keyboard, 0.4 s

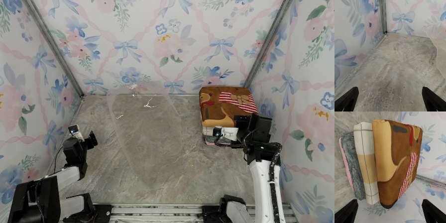R 299 615 409, 3 62 78, 3 -78 62, 90. L -444 763 457, -33 33 89, 94 1 34, 91. Camera 881, 0 78 63, 100 0 0

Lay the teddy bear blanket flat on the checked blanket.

R> d1 w1 L> a8 r2 s2 q2
